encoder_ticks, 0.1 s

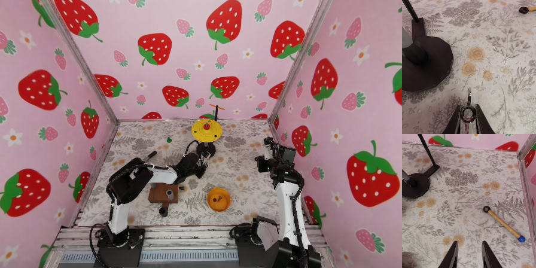R joints -17 55 47 -35 -17 -16, 290 -348 207, 74 7 -67, 9 -100 0, 30. L joints -48 119 61 20 0 0, 348 -79 45, 54 -59 -60, -74 -67 0, 18. Camera -126 -56 898, 64 0 -77, -1 -100 -1
1854,2679,2577,1647,1858,1865,30,1506,3396,2738,2280,2049,2053,18

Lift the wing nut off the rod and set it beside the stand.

1854,2679,2577,1647,1858,1865,31,1502,3426,2718,2352,2044,2045,13
